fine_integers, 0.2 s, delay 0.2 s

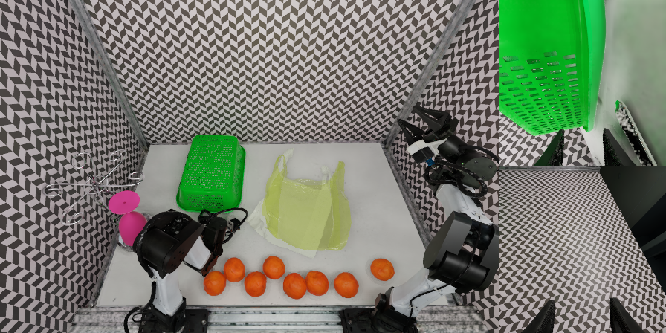R 401 -343 457, 62 73 30, -15 -26 95, 50. L 343 248 32, 87 31 -39, -42 5 -91, 38. Camera -120 67 903, 63 1 -78, 0 -100 -1
40067,-34263,45677,5979,14917,20676,5025,34347,24783,3212,-15395,13253,-6710,3796

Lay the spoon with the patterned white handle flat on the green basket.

40062,-34259,45704,5955,14921,20677,5026,32155,24402,8061,-15434,12719,-7150,3846
